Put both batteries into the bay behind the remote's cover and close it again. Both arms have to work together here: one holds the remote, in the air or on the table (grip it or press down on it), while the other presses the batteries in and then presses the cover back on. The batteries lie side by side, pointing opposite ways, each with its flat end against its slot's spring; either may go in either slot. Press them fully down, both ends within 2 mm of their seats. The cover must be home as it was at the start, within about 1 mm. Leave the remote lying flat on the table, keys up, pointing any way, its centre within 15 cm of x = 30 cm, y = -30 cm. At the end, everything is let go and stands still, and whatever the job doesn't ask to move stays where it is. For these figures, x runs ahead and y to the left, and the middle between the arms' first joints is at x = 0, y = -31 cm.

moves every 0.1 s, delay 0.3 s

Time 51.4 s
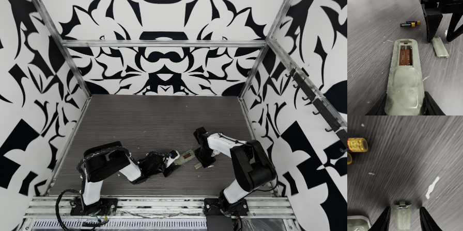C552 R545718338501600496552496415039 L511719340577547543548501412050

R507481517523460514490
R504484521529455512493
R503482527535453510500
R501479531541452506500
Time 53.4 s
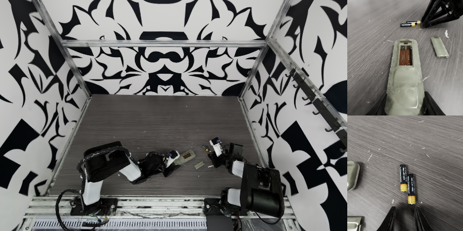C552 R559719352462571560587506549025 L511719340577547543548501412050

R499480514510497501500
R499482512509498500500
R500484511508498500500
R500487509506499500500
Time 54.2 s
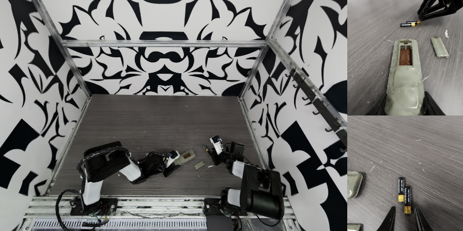C552 R558714356459564565585501552025 L511719340577547543548501412050

R501502498
R501502498
R500502498
R500502498
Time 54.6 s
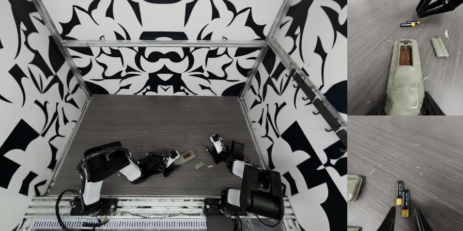C552 R558713357459563566585500552025 L511719340577547543548501412050

R500502498
R500502499
hold
hold
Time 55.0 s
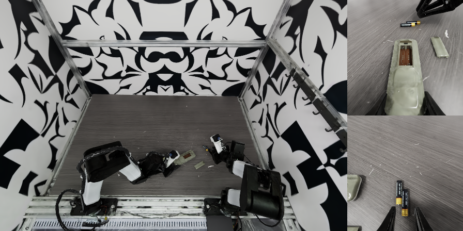C552 R559713356460563566585500552025 L511719340577547543548501412050

hold
R500509500
R500518501
R500520501
R499518499
R500508499
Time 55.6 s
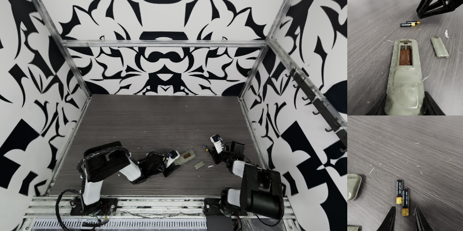C552 R559714356459564565585501552025 L511719340577547543548501412050

R500503500503501499500
R500502499
R499504497
R499505496
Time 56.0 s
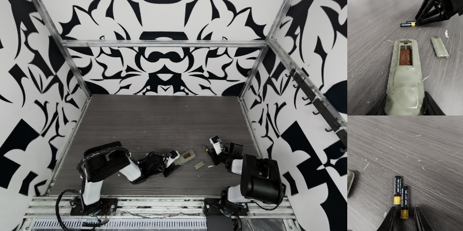C552 R559718357459564565585501552025 L511719340577547543548501412050

R499506495
R499505496499501500495
R500504498499501499495
R501502500499501499492
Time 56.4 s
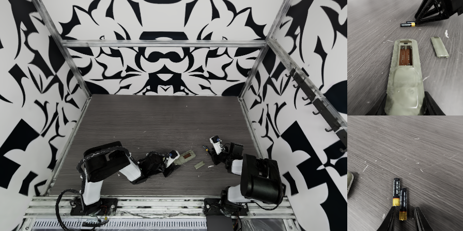C552 R559718357460563566585500552025 L511719340577547543548501412050

R501502500499501500492
R500501500499501500492
R500501500499500500494
R500500500500500500495
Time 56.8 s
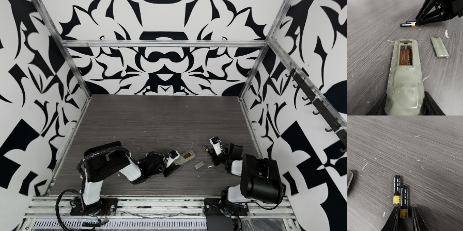C552 R559719357461564566586500551015 L511719340577547543548501412050

R499500500500500500495
R499500500500500500495
R499500500500500500495
R500500500500500500506
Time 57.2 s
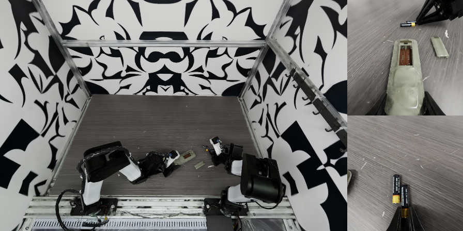C552 R559719356461564566586500551009 L511719340577547543548501412050

hold
hold
hold
R500492500
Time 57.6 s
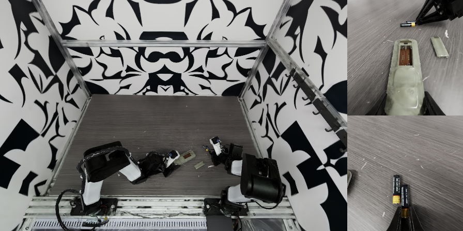C552 R559719357461564566586500551009 L511719340577547543548501412050

R500483500
R499471500500498499500
R498462502499496498500
R491468499496487493500
R483481493491479489500
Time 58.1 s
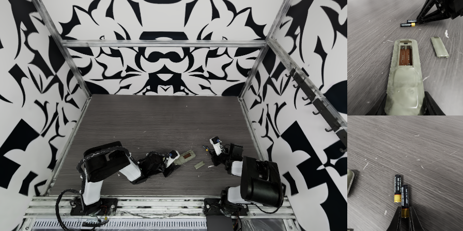C552 R559716356461564567586500551009 L511719340577547543548501412050

R475496485488468484500
R471503481487461480500
R470505478487454479500
R470504477488450479500
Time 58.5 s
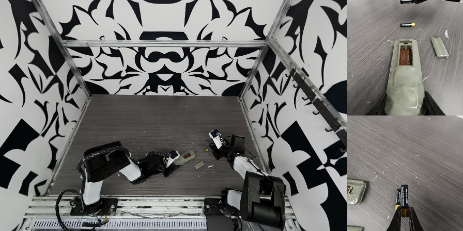C552 R555705359457567560577492564009 L511719340577547543548501412050

R472502476490448481500
R473502474490446483500
R475502472490446486500
R476501472490445489500
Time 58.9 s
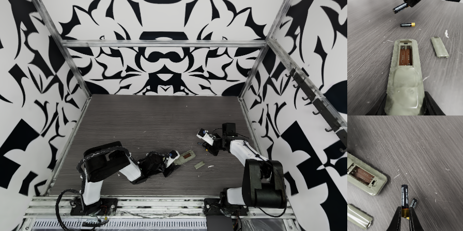C552 R546704358450580535543488589009 L511719340577547543548501412050

R479501471490448492500
R482502471489450494500
R489507472490462496500
R494512473490473498500
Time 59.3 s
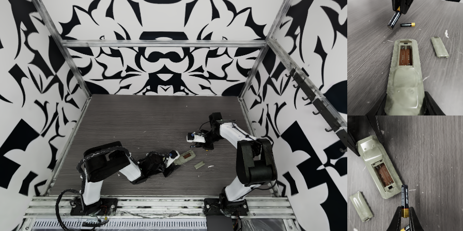C552 R534705357453588500483491598009 L511719340577547543548501412050

R501513475491484498500
R502512481493491499500
R503507484494495499500
R503504485494496499500
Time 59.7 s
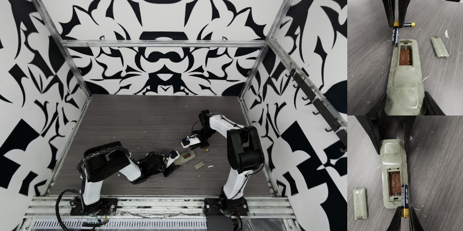C552 R530709354458589483454495589009 L511719340577547543548501412050

R503503485494497499500
R503502485493497499500
R503502485493498499500
R503502485493498499500
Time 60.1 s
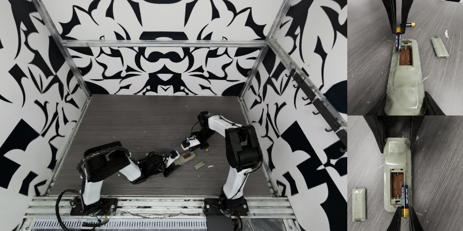C552 R530710353458589482452494587009 L511719340577547543548501412050

R503501485493498499500
R502501487494499499500
R502500491496499499500
R501500494
